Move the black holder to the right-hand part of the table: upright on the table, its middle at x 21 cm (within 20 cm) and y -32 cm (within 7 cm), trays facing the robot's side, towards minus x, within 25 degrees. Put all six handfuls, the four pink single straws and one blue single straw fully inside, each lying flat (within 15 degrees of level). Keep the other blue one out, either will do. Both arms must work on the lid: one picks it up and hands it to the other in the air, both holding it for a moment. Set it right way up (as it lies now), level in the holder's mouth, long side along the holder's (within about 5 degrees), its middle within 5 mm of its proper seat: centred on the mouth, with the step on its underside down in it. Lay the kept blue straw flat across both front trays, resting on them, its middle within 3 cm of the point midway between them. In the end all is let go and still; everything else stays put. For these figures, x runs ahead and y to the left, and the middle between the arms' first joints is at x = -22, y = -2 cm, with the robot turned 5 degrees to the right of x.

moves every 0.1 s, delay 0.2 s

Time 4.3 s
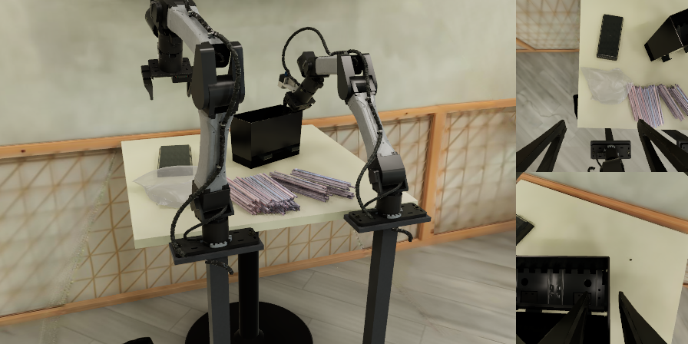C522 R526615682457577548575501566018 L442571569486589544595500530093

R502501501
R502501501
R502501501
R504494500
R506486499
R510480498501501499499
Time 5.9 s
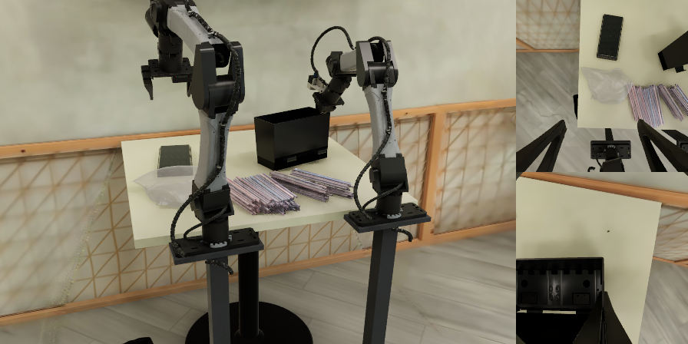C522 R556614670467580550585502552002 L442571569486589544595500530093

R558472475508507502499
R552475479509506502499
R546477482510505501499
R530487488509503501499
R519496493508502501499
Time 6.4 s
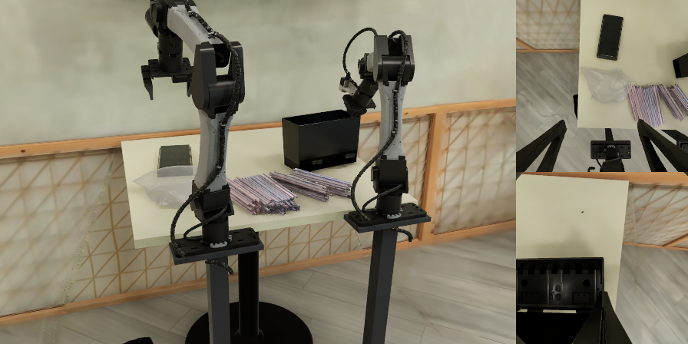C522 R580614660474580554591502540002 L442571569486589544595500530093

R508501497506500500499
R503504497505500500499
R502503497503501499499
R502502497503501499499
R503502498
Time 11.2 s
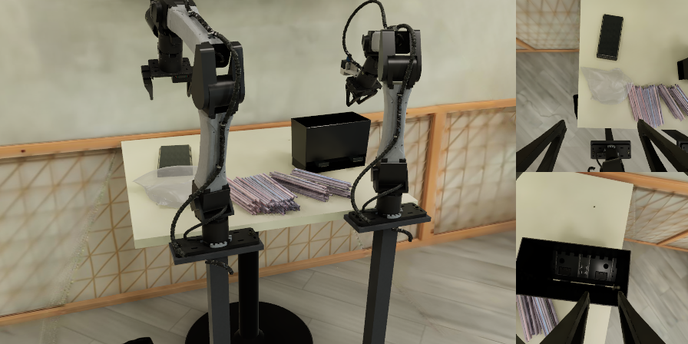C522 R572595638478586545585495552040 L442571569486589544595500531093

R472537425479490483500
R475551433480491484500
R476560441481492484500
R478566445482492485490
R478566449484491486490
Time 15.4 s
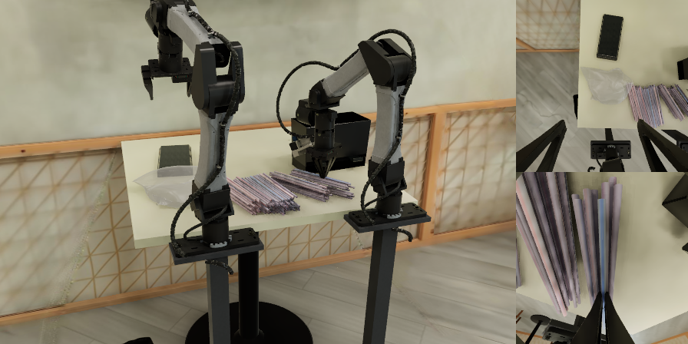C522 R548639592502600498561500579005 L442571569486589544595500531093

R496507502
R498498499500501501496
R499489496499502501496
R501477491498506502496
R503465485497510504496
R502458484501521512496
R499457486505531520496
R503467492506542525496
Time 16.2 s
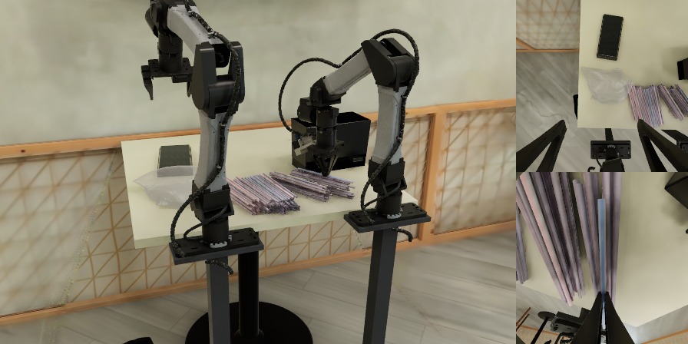C522 R549633588500600496567503574005 L442571569486589544595500531093

R509480496504548528496
R510489510503551529496
R508491524505552530496
R507489537507552530496
R508487543508552531496
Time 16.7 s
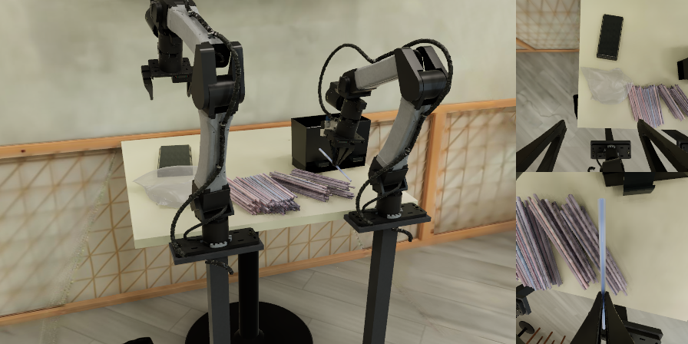C522 R556626586475596511595522524005 L442571569486589544595500531093

R510485546510552531496
R513484547511553530496
R516482548512554529496
R520481550513555528496
R518483550513553527496
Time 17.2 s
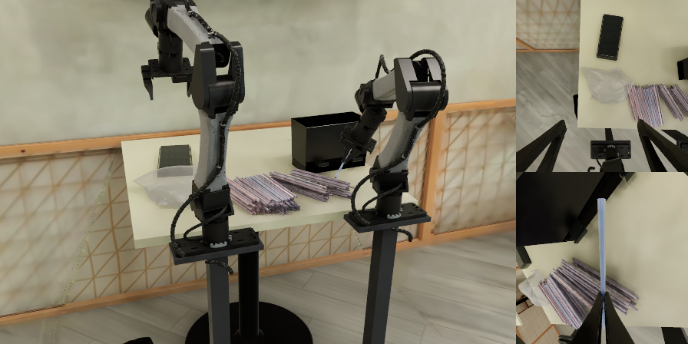C522 R564628597465586538578549461005 L442571569486589544595500531093

R516485549512550526496
R511483552514540521496
R507480556515531516496
R500484555514518509496
R494489552512508504496
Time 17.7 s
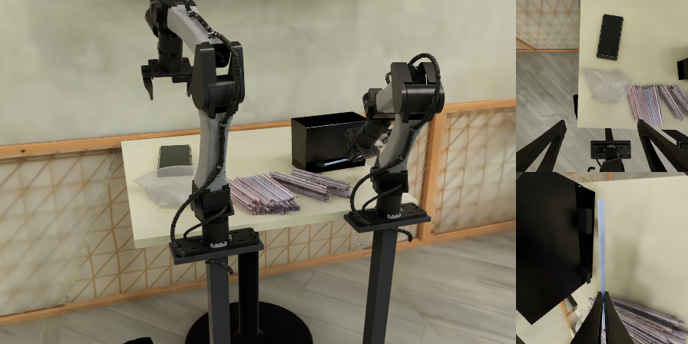C522 R569629609473576559531565430005 L442571569486589544595500531093

R493491541510503502496
R494487534510500501496
R496480528512500500496
R497477524512500500496
R498476522511500500496
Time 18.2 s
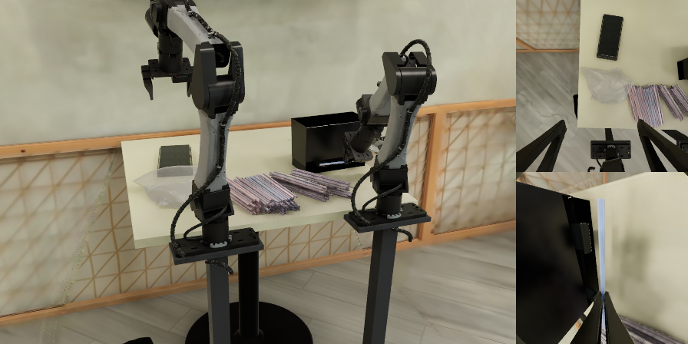C522 R568636617474577558525564427005 L442571569486589544595500531093

R499477520511500500496
R499478520510500500496
R499479519510500500496
R499480517509500500496
R499487511507500500496
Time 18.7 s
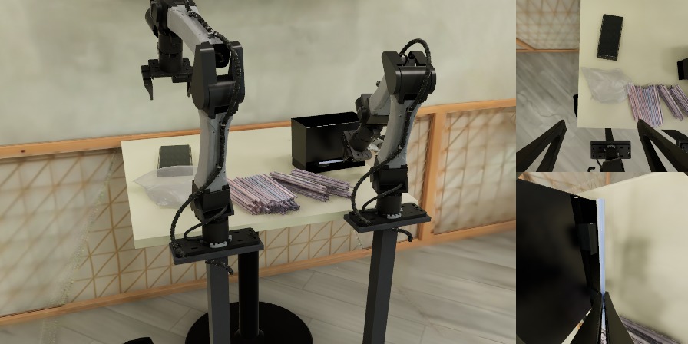C522 R567633619474574561525567430005 L442571569486589544595500531093

R500493505504500500496
R500497501
hold
hold
hold
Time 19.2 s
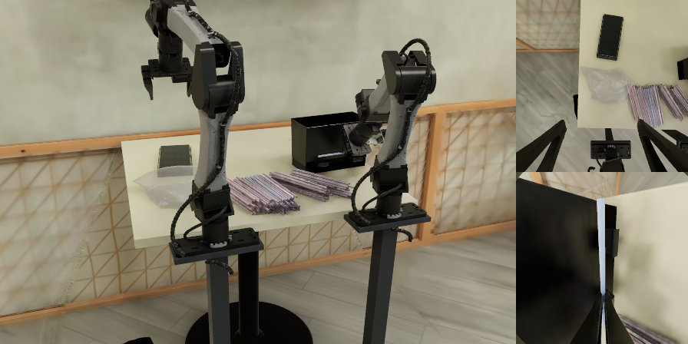C522 R567630623474571566525571434005 L442571569486589544595500531093

R500502498
R500502498
R500502498
R500502498
R500502498
R500503498
R500503498
R500503498
R500503498
R500502498
R500502499
hold
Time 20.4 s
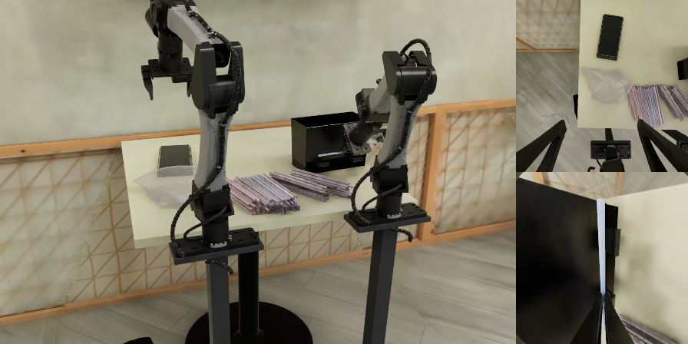C522 R567629622474570566525571434005 L442571569486589544595500531093

hold
R498501503
R497502507501501500496
R495505511
R495508515
R496512514
R496512513501501501496
R498511511
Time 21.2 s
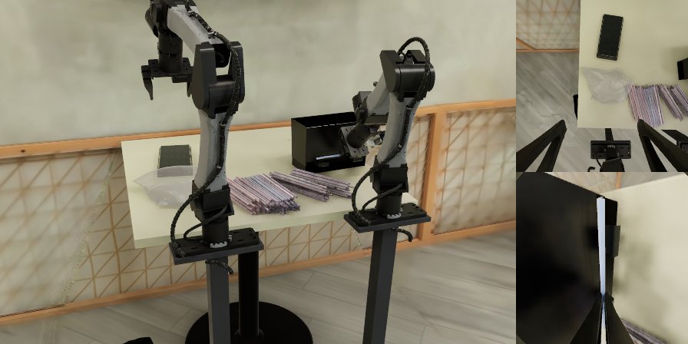C522 R565633624474572565526570433005 L442571569486589544595500531093

R499511508
R500508506
R500504505
R500501504
R500502503
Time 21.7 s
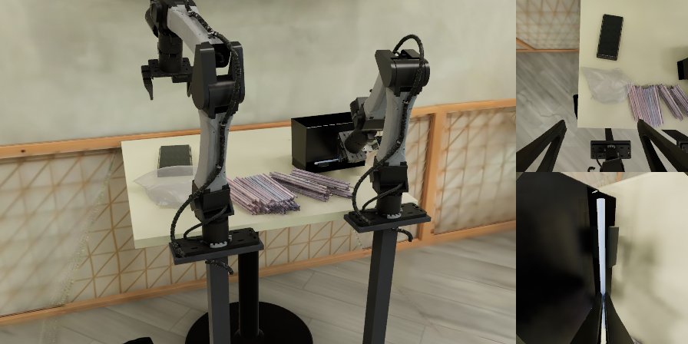C522 R565637626474571566526571434005 L442571569486589544595500531093

R500502502499501501514
R500503502499501501510
R500502501499501501507
hold
R500499502
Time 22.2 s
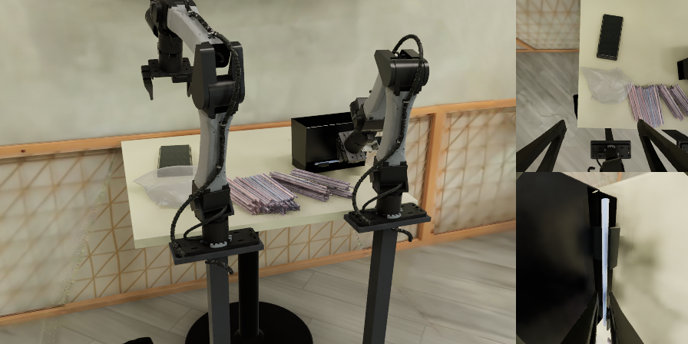C522 R565638626474571566526571434015 L442571569486589544595500531093

R500499502
hold
hold
R500498501
R500498501
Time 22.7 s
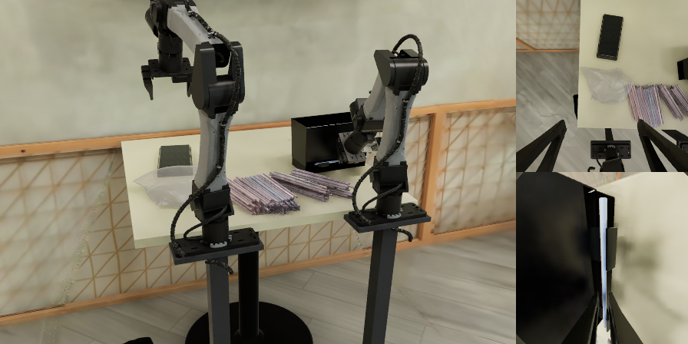C522 R565638627474571566525571434015 L442571569486589544595500531093

R500498501
R500498501
R500498501
hold
R500498501
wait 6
R503500489496499499500
R505500478493498498500
R507487469494497498500
R508476464496495497500
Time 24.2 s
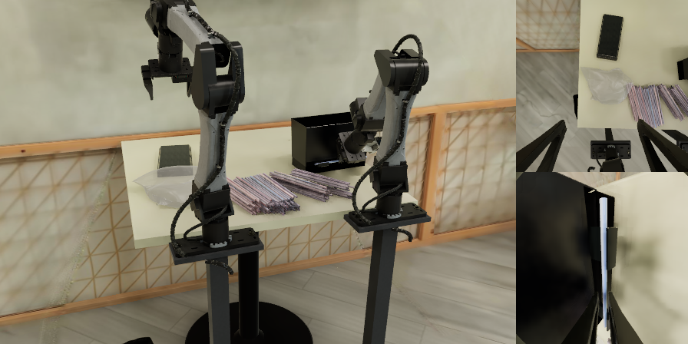C522 R565637625474572564525569433015 L442571569486589544595500531093

R504475459497486493500
R499481456496477488500
R491492458493463482500
R486498461492453478500
R485501464492448474504
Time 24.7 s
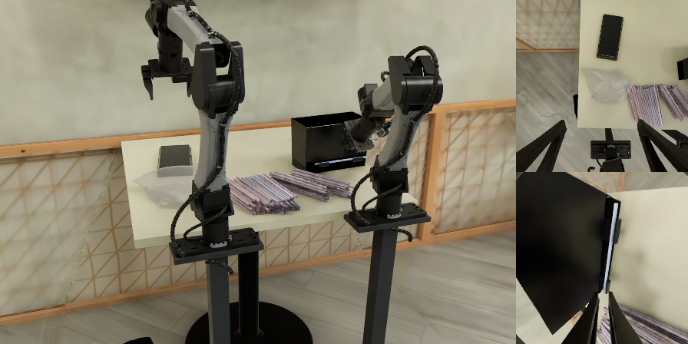C522 R566623614470573562542568440015 L442571569486589544595500531093

R486501465493446473500
R486501465494445472507
R485499465494444473505
R486498465494444473507
R489498467494446472505
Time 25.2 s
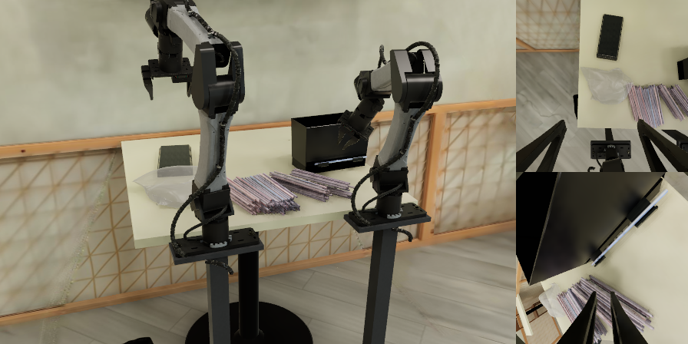C522 R560618607463585537587546481022 L442571569486589544595500531093

R492500469494446471507
R494501471494446471505
R496502474494447471507
R497502477495448471505
R495508480496455475507
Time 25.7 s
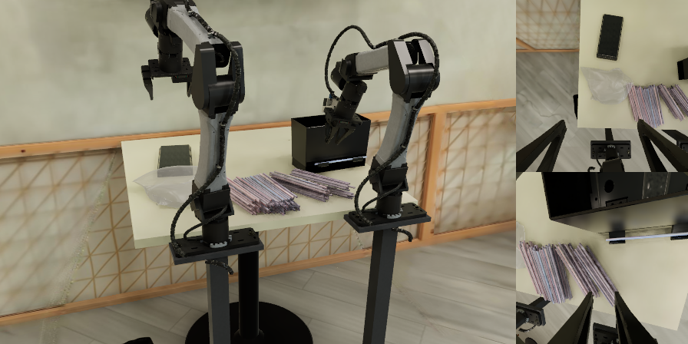C522 R552614600476596514589516543033 L442571569486589544595500531093

R494514482496461478500
R492525485497475485506
R489531489499486491500
R494541491499494495500
R499552491497498497500
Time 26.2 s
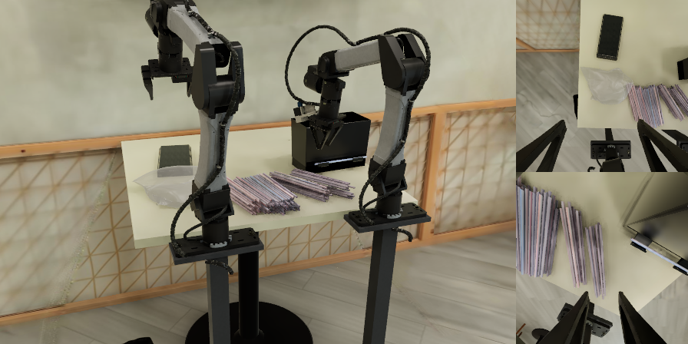C522 R545618596491599507563500578043 L442571569486589544595500531093

R505546491496499496500
R506534491496500496500
R504518494497500498500
R504512494497500498500
R505511492497500497500
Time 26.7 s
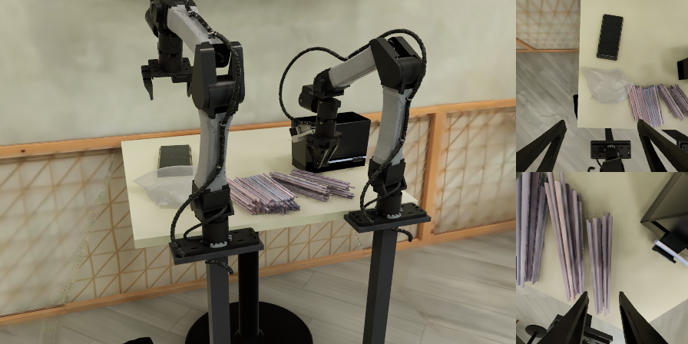C522 R545630594493600505561500579043 L442571569486589544595500531093

R507511490496500496500
R507511490496500496500
R507511489495500496500
R506509490496500497500
R504506493497500498500
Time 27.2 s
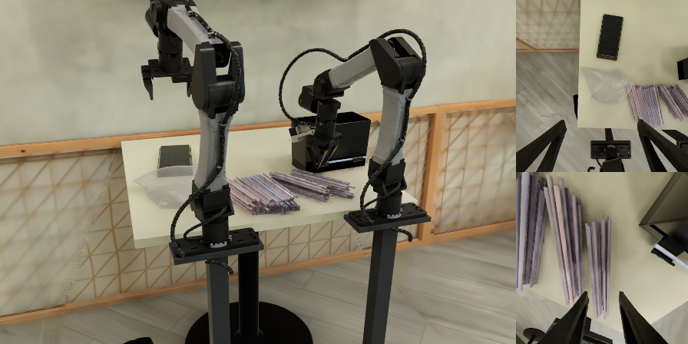C522 R545631594494600505561500579043 L442571569486589544595500531093

R502502496
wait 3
R500504499
R499509499
R498513500
R497516502
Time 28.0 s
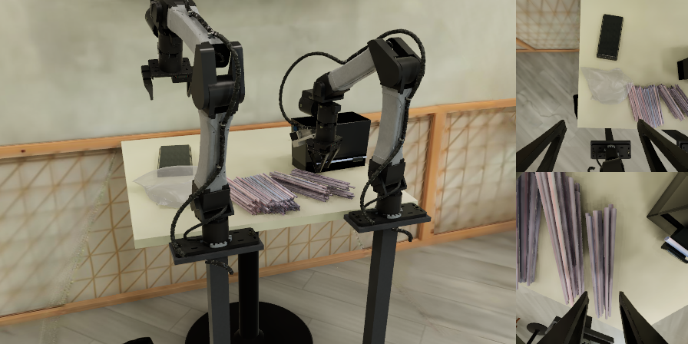C522 R546634592495600502561501579043 L442571569486589544595500531093

R496516505
R496517505
R496517505503500502500
R496517505503500502500
R496515505
